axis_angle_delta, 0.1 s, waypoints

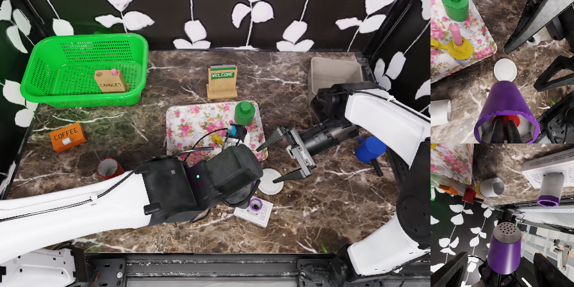R 230 -135 158, -28 82 -49, -86 -44 -25, 73. L 184 -64 180, 40 -47 -79, -38 -87 32, 5. Camera -3 -2 719, 45 -1 -89, 0 -100 1

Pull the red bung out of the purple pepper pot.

right position: -1.2 0.4 0.7; rotation: 0.49 0.85 -0.18 7.0; gripper: 7.3
left position: 0.0 0.0 0.0; rotation: -0.28 0.95 0.13 0.5; gripper: 0.0
